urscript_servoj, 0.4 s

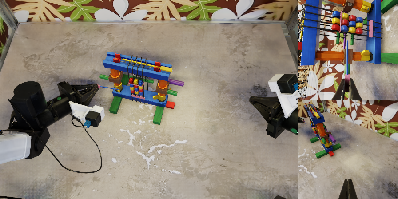R joints -23 54 32 -21 -56 -38, 277 -265 185, 69 60 -41, 66 -75 0, 0. L joints -6 86 22 45 36 91, 350 167 130, 69 -67 -26, -32 4 -95, 7. Camera -6 -5 720, 48 1 -88, 1 -100 -1
servoj([-0.3984, 0.9495, 0.5601, -0.3625, -0.9712, -0.6715]) # right
rq_move(255) # right
servoj([-0.1045, 1.5003, 0.3891, 0.7801, 0.6259, 1.5850]) # left
rq_move(235) # left

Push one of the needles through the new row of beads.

servoj([-0.1501, 1.5220, 0.4626, 0.7814, 0.6128, 1.6008]) # left
rq_move(255) # left
